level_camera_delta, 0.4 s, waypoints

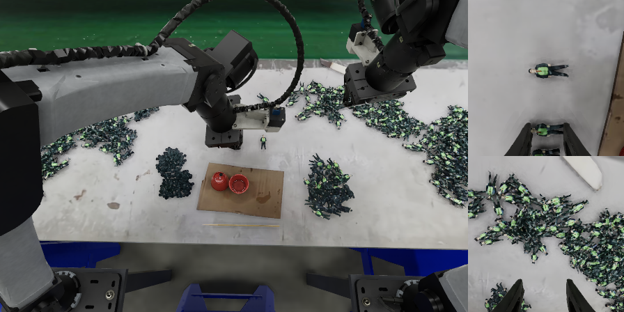R 236 467 298, -2 99 12, 98 0 18, 45. L -5 534 248, 28 96 -2, -4 -1 -100, 33. Camera 548, -2 93 36, 100 2 0

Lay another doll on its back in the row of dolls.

R475502508498514501501 L500499500500500500515
